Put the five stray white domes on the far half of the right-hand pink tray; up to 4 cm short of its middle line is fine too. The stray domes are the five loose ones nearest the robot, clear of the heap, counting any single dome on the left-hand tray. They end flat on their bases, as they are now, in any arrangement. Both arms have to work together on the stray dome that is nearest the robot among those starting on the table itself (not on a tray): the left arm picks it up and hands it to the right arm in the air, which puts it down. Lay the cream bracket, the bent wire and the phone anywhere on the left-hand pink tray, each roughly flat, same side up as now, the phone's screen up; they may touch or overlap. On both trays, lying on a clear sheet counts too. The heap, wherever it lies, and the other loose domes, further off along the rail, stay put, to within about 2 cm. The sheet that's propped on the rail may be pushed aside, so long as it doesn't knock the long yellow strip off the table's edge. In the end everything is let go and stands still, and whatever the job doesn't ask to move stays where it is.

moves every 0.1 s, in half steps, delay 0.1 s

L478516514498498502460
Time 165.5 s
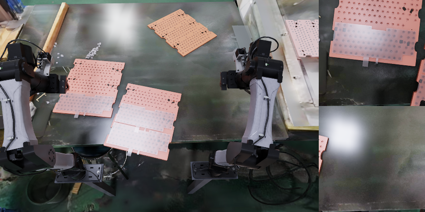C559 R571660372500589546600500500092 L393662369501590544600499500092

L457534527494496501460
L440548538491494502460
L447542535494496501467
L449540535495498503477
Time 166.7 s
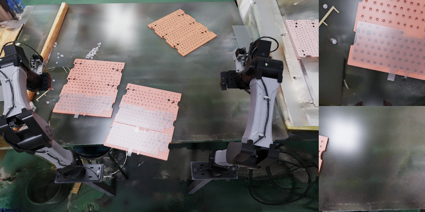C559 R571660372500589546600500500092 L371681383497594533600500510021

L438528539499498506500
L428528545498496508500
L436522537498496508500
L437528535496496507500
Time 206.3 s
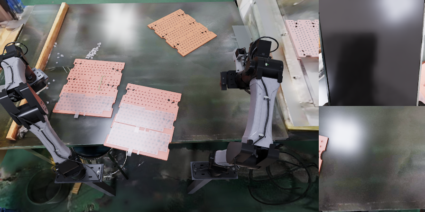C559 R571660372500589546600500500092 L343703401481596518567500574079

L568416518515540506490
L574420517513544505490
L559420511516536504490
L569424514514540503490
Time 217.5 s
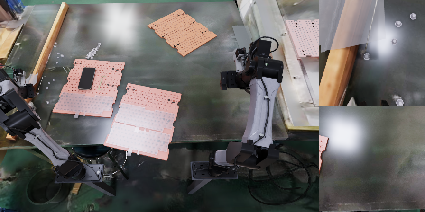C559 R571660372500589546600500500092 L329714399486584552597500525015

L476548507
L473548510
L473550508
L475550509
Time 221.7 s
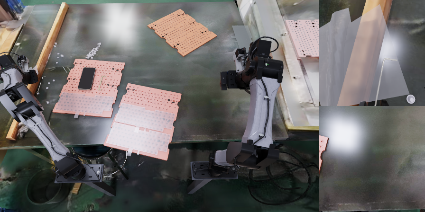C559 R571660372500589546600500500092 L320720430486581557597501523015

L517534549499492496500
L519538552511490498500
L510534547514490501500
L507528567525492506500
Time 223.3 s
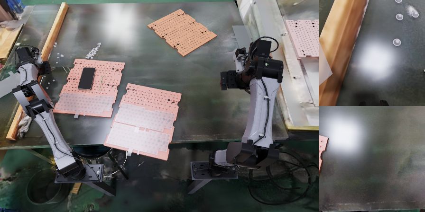C559 R571660372500589546600500500092 L331723448487577563597498524015

L522470476485494501500
L523466479485494501500
L523462481487494501500
L518458486491494502500
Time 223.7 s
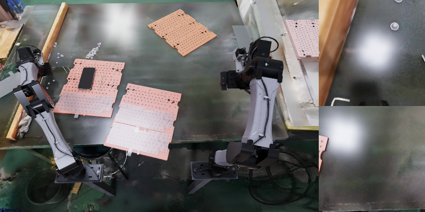C559 R571660372500589546600500500092 L334724445488581557597497524015

L516468485491494502500
L511470486493494503500
L508468492497494503500
L508468494497494503500
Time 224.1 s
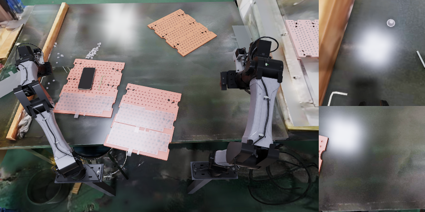C559 R571660372500589546600500500092 L335723444489583555597497524015

L505468495497494503500
L505468495497494503500
L505470495499494506500
L508480492497494503500
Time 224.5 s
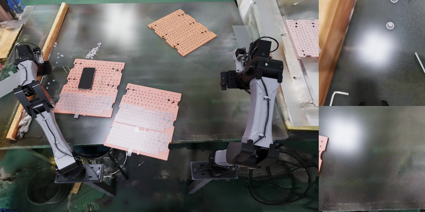C559 R571660372500589546600500500092 L335721444489582555597497524015

L508484492495494503500
L508484492495494503500
L508484492495494503500
L508484492497494503500
L508484492497494503500
L508484492498496502500
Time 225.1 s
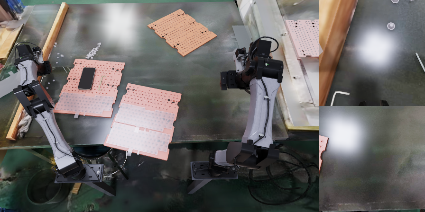C559 R571660372500589546600500500092 L335722444488583555597498524015

L506478493
L505476495
L505476495
L503476495
L505476495
L505476495
L505476495
L505474495
L505474495
L505476495
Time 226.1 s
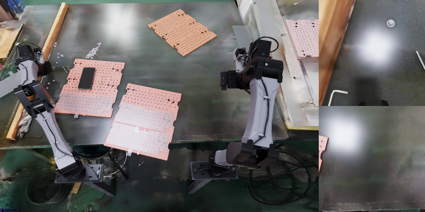C559 R571660372500589546600500500092 L335722444488583554597498525015

L503478495
L503480495
L503484495
L505488495
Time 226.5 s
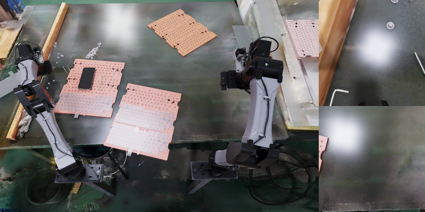C559 R571660372500589546600500500092 L335721444487583555597499525015

L505492495
L505492495
L503492495
L513480468496492501511
L521466443496488501511
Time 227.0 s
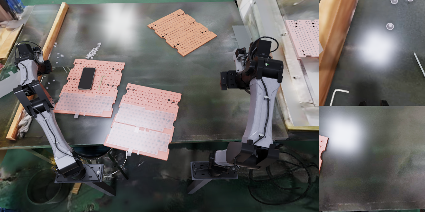C559 R571660372500589546600500500092 L335721443487583554597499526017

L527450428498486502506
L511438461509488506500
L506438466511486507500
L507452459509486506500
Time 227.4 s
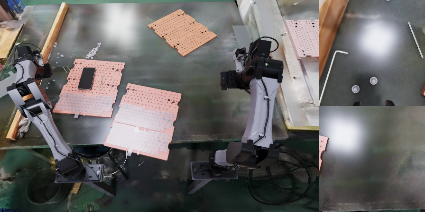C559 R571660372500589546600500500092 L340715432486586549595498531025

L519464437502484502500
L510468455503486503500
L508474463505484505500
L510488463505482505500
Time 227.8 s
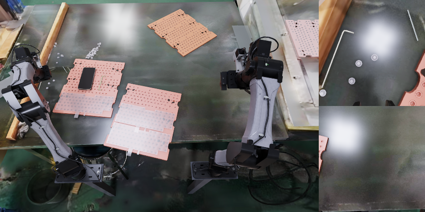C559 R571660372500589546600500500092 L343710422483586548593498537025

L506518481502484502500
L494530509503490503500
L482536535505494505500
L480554541503496505500
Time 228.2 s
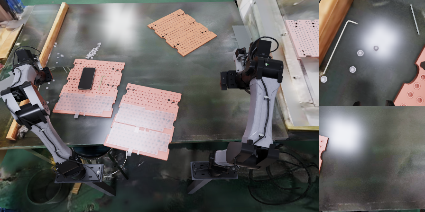C559 R571660372500589546600500500092 L345709419479585548591499542025

L484558533
L486562536
L485552538
L482546541
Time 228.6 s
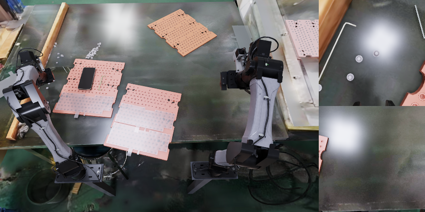C559 R571660372500589546600500500092 L344715422479585547591499542025

L484540533
L487540528
L488540526
L487540528
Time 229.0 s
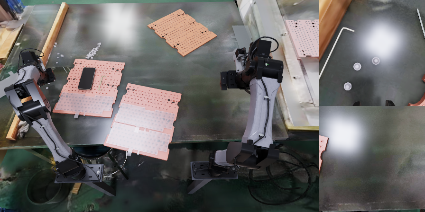C559 R571660372500589546600500500092 L343717424478585548591499542025

L487544528
L488544526
L488544526
L489538522
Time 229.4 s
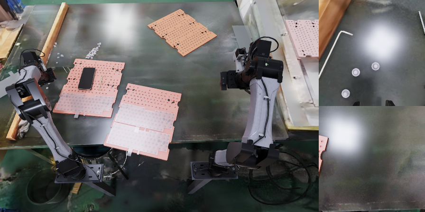C559 R571660372500589546600500500092 L343720426478585548591499542025

L489534520
L490530516
L492530517
L493530515
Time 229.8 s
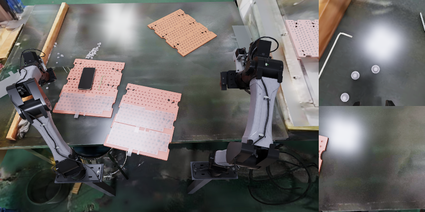C559 R571660372500589546600500500092 L342720427478585548591499542025

L493532515
L493532515
L493532515
L493532515
L493532515
L493528511
L497516505
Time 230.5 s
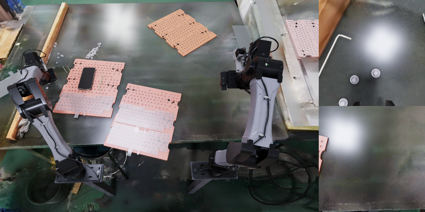C559 R571660372500589546600500500092 L342723428478585548591500542025

L495500503
L497492505
L497494503
L497494503
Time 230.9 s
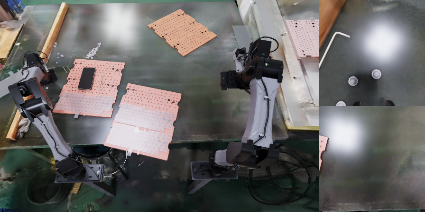C559 R571660372500589546600500500092 L341725429478585547590500543025

L497494503
L498496502
L498496502
L498496502
L498496502
L498496502
L498496502
L498496502
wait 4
L499506504
L498512510
L496520516
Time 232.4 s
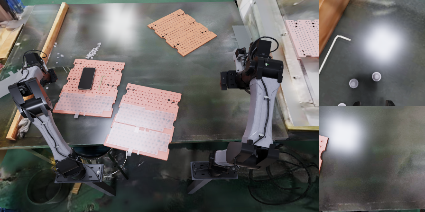C559 R571660372500589546600500500092 L341724429477585548590500543025

L496528516
L498530516
L498526516
L500522518
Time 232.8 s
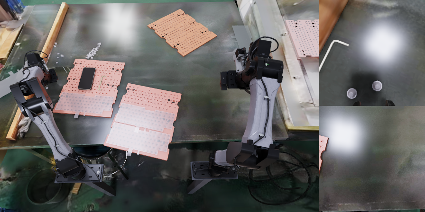C559 R571660372500589546600500500092 L340728432477585548590500543025

L500520518
L499516514
L500516510
L500518510
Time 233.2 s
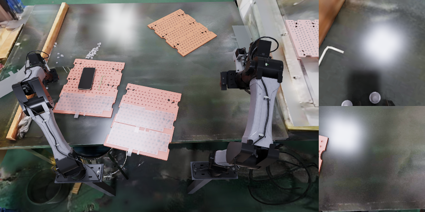C559 R571660372500589546600500500092 L340730434477585548590500543025

L500516508
L501520506
L503522503498500498500
L503518503
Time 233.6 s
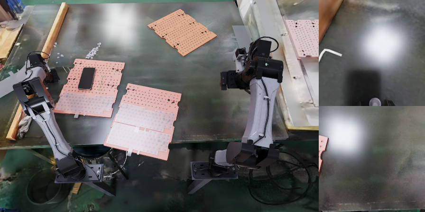C559 R571660372500589546600500500092 L339732435477585548590500543025

L503514503
L504512501
L504512499
L504512499
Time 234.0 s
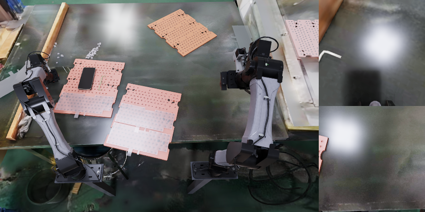C559 R571660372500589546600500500092 L339732435477585548590500543025

L504512499
L504512499
L504512499
L504512499
L504512499
L505512497
L505512497
L507512497
L507512497
L505512495
L505512495
L505512495
L505512495
L507512495
L505512495
L505512495
L505512495
L505512495
L505512495
L505512495
L505512495496500499484
L505512495496500499484
L505510495497500497492
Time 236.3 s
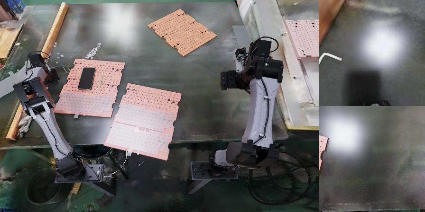C559 R571660372500589546600500500092 L339732436476584548590500544015

L508512494
L508510494
L506510493
L506512493
L506512493
L506512493
L506512493
L507492495498500500500
L506474499502500500500
L506456501505502503500
L507438504509502504500
L507422506511502505500
L506404508515502507500
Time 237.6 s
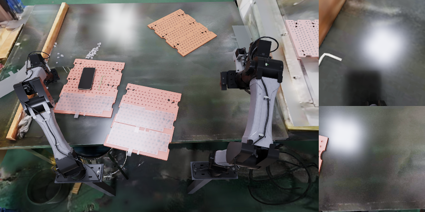C559 R571660372500589546600500500092 L339732436476584549590500544011

L506386510517502508500
L502368511520502511500
L498372510521500509500
L494384507519500508500
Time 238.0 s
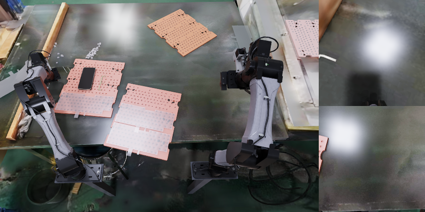C559 R571660372500589546600500500092 L340729437476583550590500543011

L493400503517500508500
L493410503515500507500
L493412503515500507500
L493410503515500507500
L493412503515500507500
L493410503515500507500
L493410503515500507500
L493410503515500507500
L493412503515500507500
L493410503515500507500
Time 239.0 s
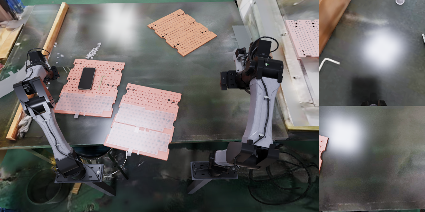C559 R571660372500589546600500500092 L340727437476582551590500543011

L495414503513500507500
L495424503511500507500
L496432501511500505500
L496432501511500505500
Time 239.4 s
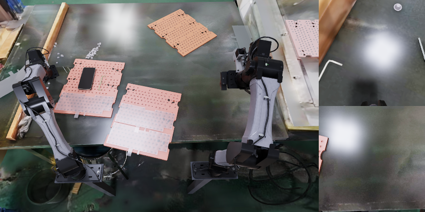C559 R571660372500589546600500500092 L340724437475581552590500543011

L495432503511500505500
L495432503511500505500
L495432503511500505500
L495432503511500505500
L495432503511500505500
L496436501511500505500
L496452501507500504500
L498478500
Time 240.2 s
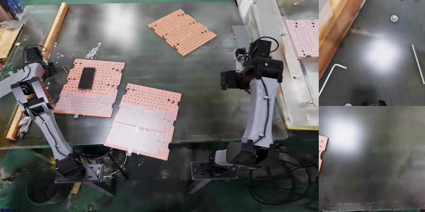C559 R571660372500589546600500500092 L340717438474579556590500543011

L498502500
L498508498
L527500498498506500500
L557494495498512500500
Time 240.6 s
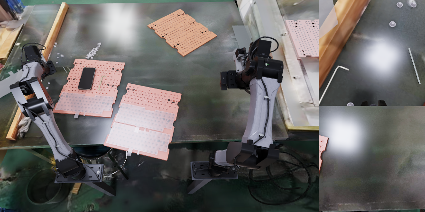C559 R571660372500589546600500500092 L340715438473578556590500543011

L584490493498516500500
L572482500500516502500
L571476504503516503500
L570480500502516502500
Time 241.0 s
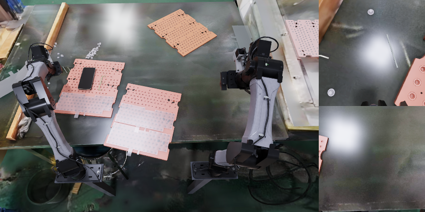C559 R571660372500589546600500500092 L352714437478580556593500537011

L581486494500518502500
L562486500502516502500
L567484501502518502500
L570486500502518502500
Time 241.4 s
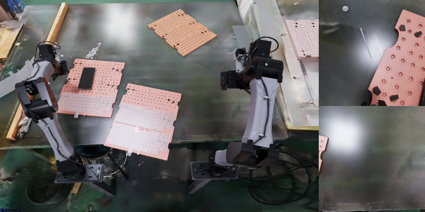C559 R571660372500589546600500500092 L363711436482580557595500530011

L581486496500520502500
L566488499500518502500
L570488498500518502500
L572490492498518502500
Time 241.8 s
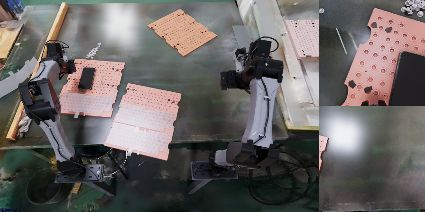C559 R571660372500589546600500500092 L374708436486579559598500522011

L583492486496520501500
L568494489496518501500
L570494489495518503500
L571496487495518503500
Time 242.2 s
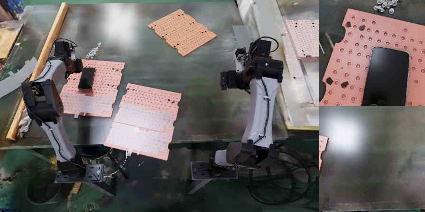C559 R571660372500589546600500500092 L386705435491579560599500514011

L582496484493520503500
L567498487495516503500
L567496487495516503500
L567496487495516503500
